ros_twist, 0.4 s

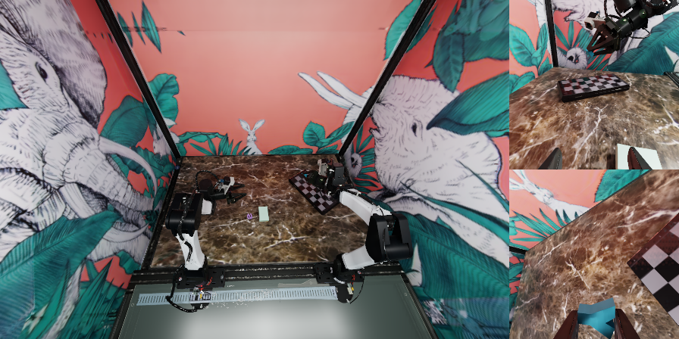R 427 -211 181, 73 42 -53, -2 -77 -64, 26. L 359 118 161, 17 -98 -1, -98 -17 3, 54. Camera -116 87 906, 63 -3 -77, -4 -100 1

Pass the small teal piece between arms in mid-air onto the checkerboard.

right_twist: {linear: {x: 0.024, y: -0.122, z: -0.078}, angular: {x: -0.96, y: 0.49, z: 0.20}}
right_gripper: {position: 0.000}
left_twist: {linear: {x: 0.001, y: 0.000, z: 0.000}, angular: {x: 0.00, y: 0.00, z: 0.00}}
left_gripper: {position: 0.055}
